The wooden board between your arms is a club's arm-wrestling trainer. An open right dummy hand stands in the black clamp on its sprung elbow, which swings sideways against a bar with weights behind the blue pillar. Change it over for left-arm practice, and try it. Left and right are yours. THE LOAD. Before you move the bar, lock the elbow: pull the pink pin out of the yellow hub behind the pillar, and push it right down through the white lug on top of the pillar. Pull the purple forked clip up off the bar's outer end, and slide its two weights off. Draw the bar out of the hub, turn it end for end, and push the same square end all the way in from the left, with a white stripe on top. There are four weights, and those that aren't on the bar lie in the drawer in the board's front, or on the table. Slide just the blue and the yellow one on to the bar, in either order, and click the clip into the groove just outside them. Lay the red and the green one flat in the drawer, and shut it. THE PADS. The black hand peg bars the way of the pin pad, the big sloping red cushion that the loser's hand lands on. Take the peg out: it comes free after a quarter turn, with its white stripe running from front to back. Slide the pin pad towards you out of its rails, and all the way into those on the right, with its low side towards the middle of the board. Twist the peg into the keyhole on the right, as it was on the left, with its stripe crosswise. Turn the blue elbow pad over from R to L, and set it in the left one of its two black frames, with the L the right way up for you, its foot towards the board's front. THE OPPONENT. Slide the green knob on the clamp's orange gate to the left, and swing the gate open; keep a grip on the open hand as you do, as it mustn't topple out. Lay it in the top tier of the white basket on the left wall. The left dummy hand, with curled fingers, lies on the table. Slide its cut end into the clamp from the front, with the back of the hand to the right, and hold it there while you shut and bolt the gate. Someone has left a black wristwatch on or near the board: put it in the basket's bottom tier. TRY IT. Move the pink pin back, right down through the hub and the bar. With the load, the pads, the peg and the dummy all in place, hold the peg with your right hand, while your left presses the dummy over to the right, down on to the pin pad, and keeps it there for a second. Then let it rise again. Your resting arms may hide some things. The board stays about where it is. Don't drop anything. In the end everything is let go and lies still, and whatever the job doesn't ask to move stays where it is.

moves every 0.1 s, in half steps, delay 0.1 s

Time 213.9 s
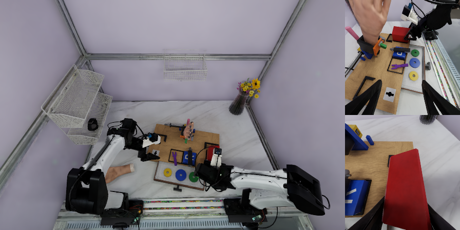C550 R560702336516566574598500479058 L488676339584554501501500400080

R497506500
R499506498
R500506497
R500504497
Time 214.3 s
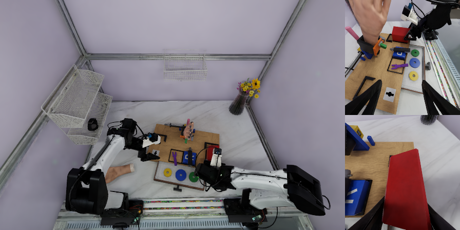C550 R560702336515565574598500480058 L488676339584554501501500400080

R500504497
R500504497
R500504497
R500504497
R499504498
R498502501
R499502506
R499502508
R500502510
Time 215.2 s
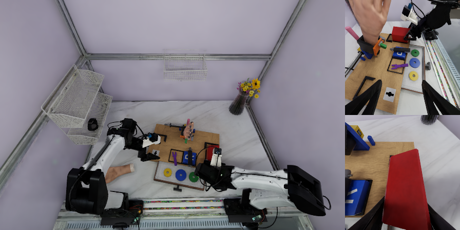C550 R560702336515565574598500481058 L488676339584554501501500400080

R502502512
R502502512
R500502510
R501502507
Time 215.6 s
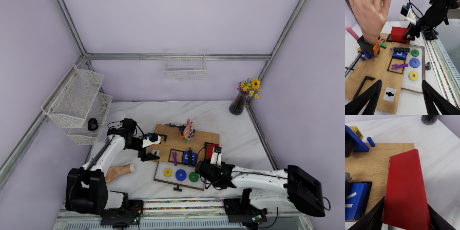C550 R560702338515566574598501480058 L488676339584554501501500400080

hold
hold
hold
hold
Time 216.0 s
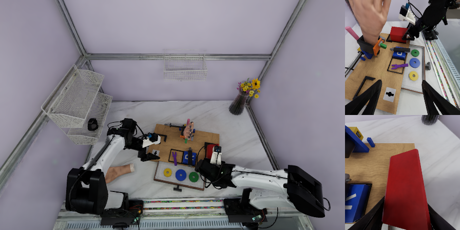C550 R560702339514566574598500481058 L488676339584554501501500400080

R503502510
R505502522
R506500529
R506502526
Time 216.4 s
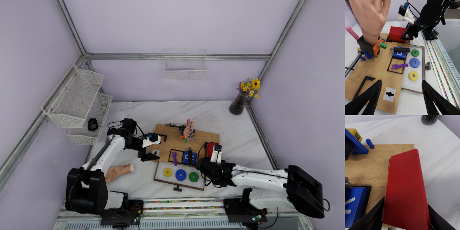C550 R561702340515566574598501480058 L488676339584554501501500400080

R505502522
R503502513
R502502512
R503502513
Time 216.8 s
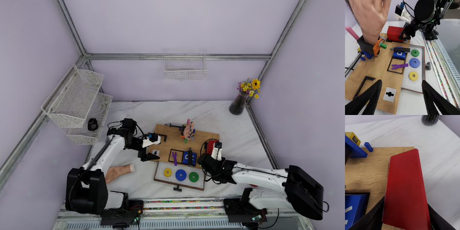C550 R562702344514566574598502480058 L488676339584554501501500400080

R504502517
R504502517
R502502512
R501502507
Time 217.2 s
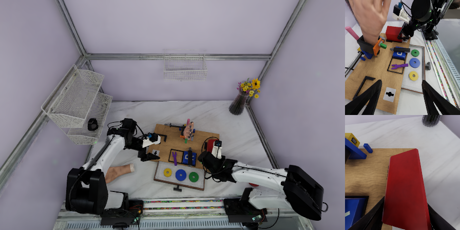C550 R562702346514566574598501480058 L488676339584554501501500400080

R501502507
R501502507
R501502507
R501500507
R501500507
R501502507
R501502507
R501502507
R501500507
R499500506
R501500507
R501500507502500499529
R501502507502500499529
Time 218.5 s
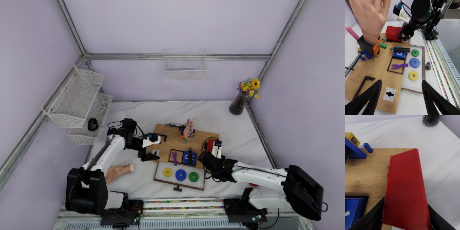C550 R562702346514566574598501481059 L488676339584554501501500400080

R501500507502500499525
R495492507
R495488507
R497488505
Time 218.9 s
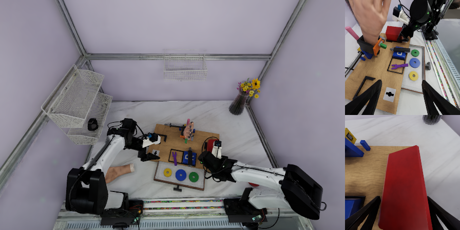C550 R563704347514567573598500481086 L488676339584554501501500400080

R497490505
R493470482
R490452459
R488424440503500497500
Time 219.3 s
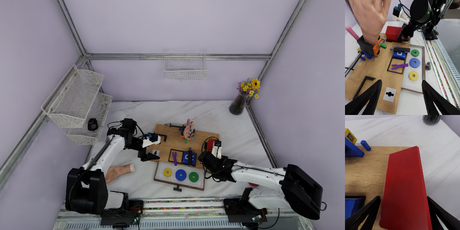C550 R562703346514567573598500482086 L488676339584554501501500400080

R496408431502502496500
R510430448498496481500
R522458467495490468500
R526482481493484459500
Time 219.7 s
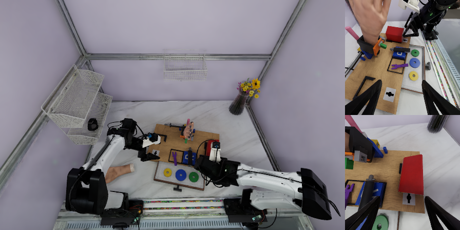C550 R555690337508566575599501489086 L488676339584554501501500400080

R517486489494478458500
R505484493494472458496
R496484495494468458500
R493484495494466458500
